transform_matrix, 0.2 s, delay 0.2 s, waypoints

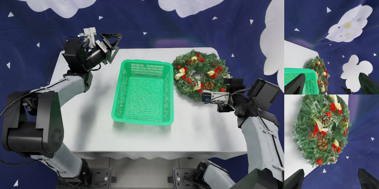R 328 -329 170, 80 5 -60, 60 1 80, 92. L 488 104 273, 70 -71 0, -25 -25 93, 92. Camera -7 2 727, 49 0 -87, 1 -100 0
right matrix: -0.042 0.604 0.796 0.328 0.999 0.009 0.046 -0.329 0.021 0.797 -0.604 0.170; gripper: 0.092
left matrix: 0.666 -0.254 0.701 0.488 0.655 -0.249 -0.713 0.104 0.355 0.935 0.001 0.273; gripper: 0.092

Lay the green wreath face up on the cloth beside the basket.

right matrix: -0.044 0.590 0.806 0.330 0.999 0.019 0.041 -0.331 0.009 0.807 -0.590 0.178
left matrix: 0.666 -0.252 0.702 0.488 0.659 -0.242 -0.712 0.104 0.349 0.937 0.005 0.273
